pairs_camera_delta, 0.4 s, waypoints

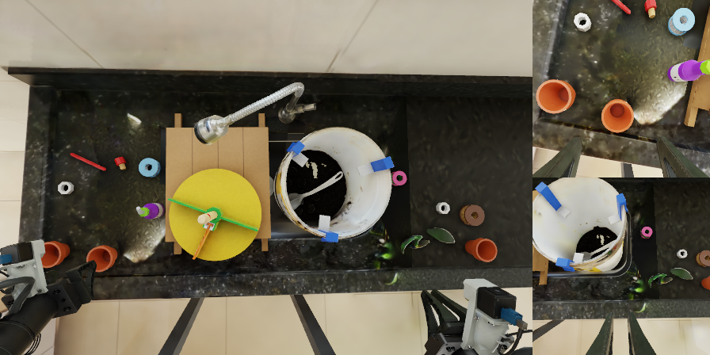R 285 207 435, -5 -50 87, 100 0 6, 16. L -392 189 512, -10 -32 94, 97 -23 3, 76. Camera 692, 6 -8 -99

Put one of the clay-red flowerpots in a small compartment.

R: position x=+0 y=+0 z=+0 grip=+1 | L: position x=-123 y=+1 z=+23 rotation rx=-6.8 ry=-2.1 rz=-13.9 grip=+1
